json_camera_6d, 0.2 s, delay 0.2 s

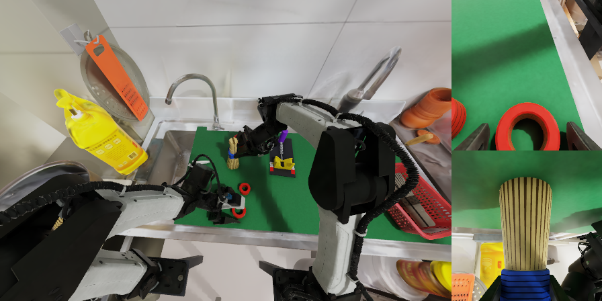R 37 4 548, -72 51 47, 20 81 -56, 38. L 41 206 506, 86 40 32, -17 81 -56, 69. Camera 556, -3 -56 -83
{"right": {"position": [0.037, 0.004, 0.548], "rotation": [0.663, 0.306, 0.683, 0.203, 0.805, -0.558], "gripper": 0.038}, "left": {"position": [0.041, 0.206, 0.506], "rotation": [0.482, -0.430, -0.763, -0.165, 0.811, -0.561], "gripper": 0.069}}

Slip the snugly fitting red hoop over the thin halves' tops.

{"right": {"position": [0.037, 0.004, 0.548], "rotation": [0.665, 0.305, 0.682, 0.203, 0.805, -0.557], "gripper": 0.000}, "left": {"position": [0.042, 0.206, 0.506], "rotation": [0.479, -0.426, -0.768, -0.165, 0.816, -0.555], "gripper": 0.064}}
